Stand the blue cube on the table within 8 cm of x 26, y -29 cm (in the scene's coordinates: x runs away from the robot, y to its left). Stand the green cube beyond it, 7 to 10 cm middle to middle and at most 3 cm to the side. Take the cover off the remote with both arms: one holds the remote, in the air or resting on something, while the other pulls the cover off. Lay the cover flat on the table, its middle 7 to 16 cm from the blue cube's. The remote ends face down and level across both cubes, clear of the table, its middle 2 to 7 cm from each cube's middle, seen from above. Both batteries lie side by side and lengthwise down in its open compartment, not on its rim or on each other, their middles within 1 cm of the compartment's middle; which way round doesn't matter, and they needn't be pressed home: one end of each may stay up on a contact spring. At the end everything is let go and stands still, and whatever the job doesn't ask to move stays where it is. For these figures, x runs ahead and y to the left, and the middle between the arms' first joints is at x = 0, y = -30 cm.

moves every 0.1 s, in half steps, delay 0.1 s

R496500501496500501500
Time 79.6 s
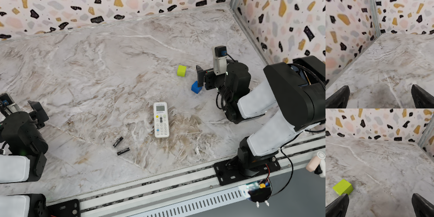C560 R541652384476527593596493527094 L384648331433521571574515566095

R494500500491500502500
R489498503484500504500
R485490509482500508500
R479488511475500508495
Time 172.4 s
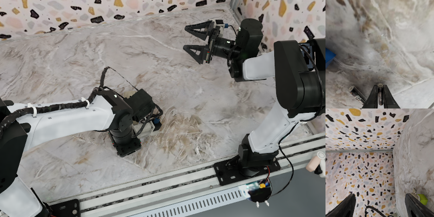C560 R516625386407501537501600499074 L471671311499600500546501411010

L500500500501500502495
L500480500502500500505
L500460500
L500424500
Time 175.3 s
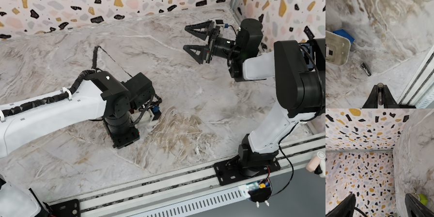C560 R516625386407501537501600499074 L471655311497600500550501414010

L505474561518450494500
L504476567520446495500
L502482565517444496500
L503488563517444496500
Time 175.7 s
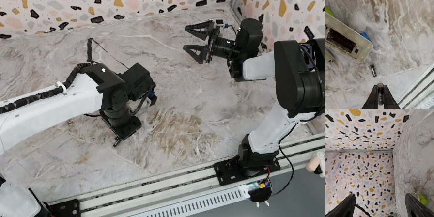C560 R516625386407501537501600499074 L471651318499600508568506427010

L502490565517442496500
L500490566518442494500
L499488568518442494500
L499488568518442492500
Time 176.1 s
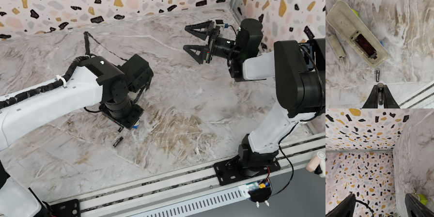C560 R516625386407501537501600499074 L471649325499599515585509448010

L502490565518442492500
L501492562519442490500
L501492560519444490500
L501492560521442489500
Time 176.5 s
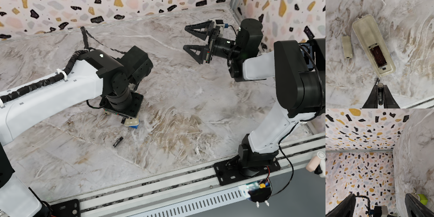C560 R516625386407501537501600499074 L471648331498598521596508473010

L501494560521448491500
L501496560519454490500
L500498556517460492500
L500498549514468493500
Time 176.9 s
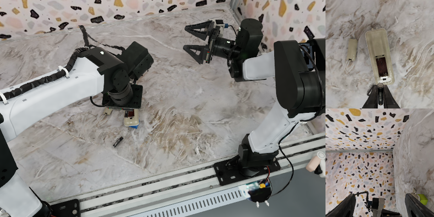C560 R516625386407501537501600499074 L471647337497596527600504497010

L500504539511476497500
L502510533509484498500
L500514531509488498500
L499518529509490498500
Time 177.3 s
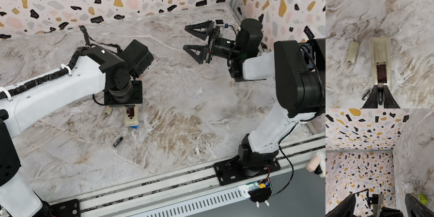C560 R516625386407501537501600499074 L471648339496595530600502507010

L498518524508490500500
L495520519505492503500
L494516517503494503500
L494516515
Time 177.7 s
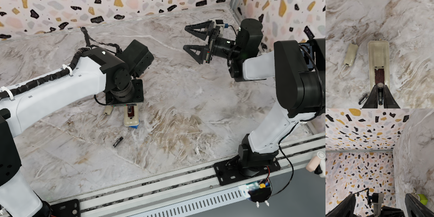C560 R516625386407501537501600499074 L472648341497595532599499510010

L495514513
L493516513
L493516511
L493516511
L493516511
L493514511
L493514511
L493514511
L493514511
L493514511
L493514511
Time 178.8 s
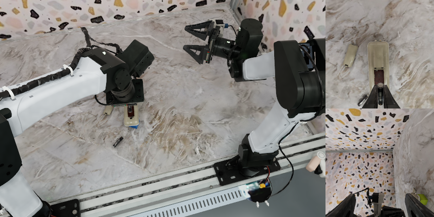C560 R516625386407501537501600499074 L472649342497594533599499511010

L494510509
L497504505
hold
hold
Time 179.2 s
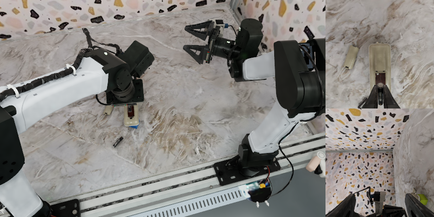C560 R516625386407501537501600499074 L471650343496594533599501511010

hold
L496508501
L493514502
L493516502
L495516505
L497516505
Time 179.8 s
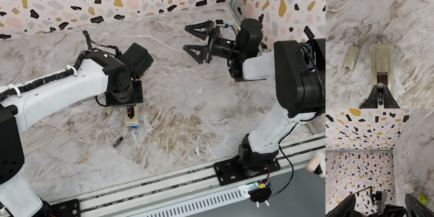C560 R516625386407501537501600499074 L470652343495594533599501512010

L497518503
L500514502
L501508502
hold
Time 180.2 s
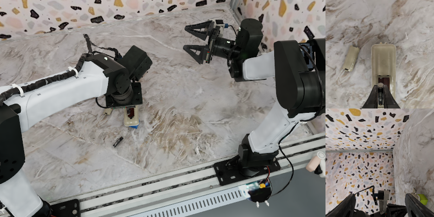C560 R516625386407501537501600499074 L470654343495594533599501513010

hold
hold
hold
hold
